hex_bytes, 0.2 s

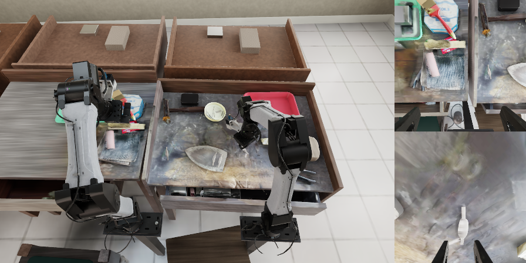R 203 880 525, 1 100 -2, 78 1 63, 31. L -278 612 477, 2 90 43, 100 0 -4, 95. Camera 917, 0 83 56, 100 0 0

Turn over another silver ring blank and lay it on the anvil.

800801808800800800ABD800800800800800800000
